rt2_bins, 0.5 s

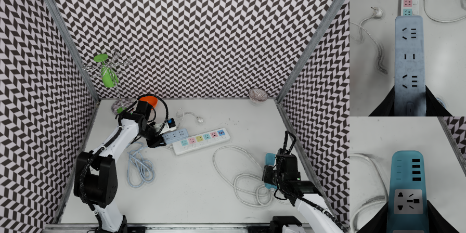R 227 -340 82, 54 -22 -81, -31 -95 5, 56. L 366 142 134, 17 -50 -85, -95 -31 0, 44. Camera -86 80 883, 62 1 -79, 0 -100 -1

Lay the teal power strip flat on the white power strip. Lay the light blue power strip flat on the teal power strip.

0 149 148 134 129 128 199 215 128 128 127 128 128 128 255
